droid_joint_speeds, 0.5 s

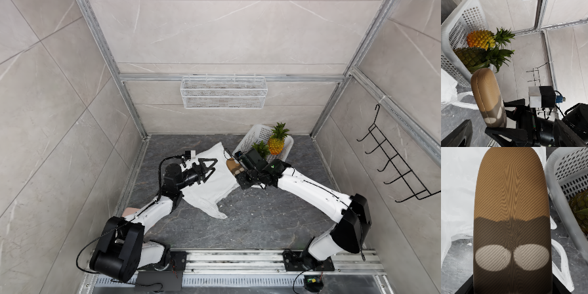R joints 44 92 78 -47 7 9, 298 -42 187, 43 26 -87, 54 -84 2, 59. L joints -16 74 31 40 42 -77, 323 95 248, 53 -84 -4, -13 -13 98, 77. Camera -120 68 897, 65 0 -76, 0 -100 1

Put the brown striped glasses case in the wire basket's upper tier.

[0.00, 0.01, -0.03, 0.00, 0.01, 0.00, 0.80, 0.00, 0.00, 0.00, 0.00, 0.00, 0.00, 0.19]
